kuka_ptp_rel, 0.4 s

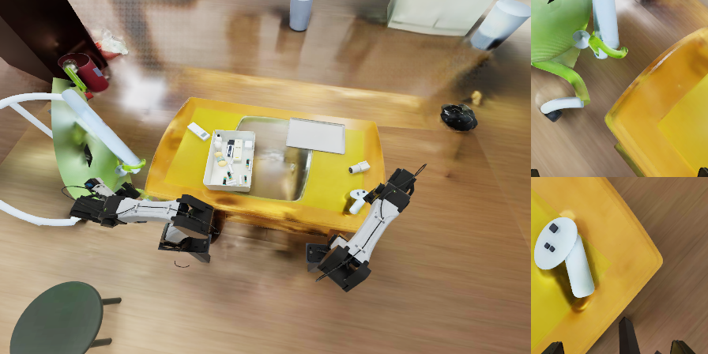R joints -36 55 59 -70 7 14, 154 -448 636, 25 -34 -91, -79 -62 2, 64. L joints 89 52 44 -47 43 24, 118 530 635, 69 41 -60, 66 -70 28, 92. Camera -198 -32 1433, 48 2 -88, 8 -100 2

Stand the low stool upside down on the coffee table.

R: GRIP(64.9)
L: PTP_REL {A1 12.24, A2 5.24, A3 -7.97, A4 13.89, A5 7.24, A6 -2.74}
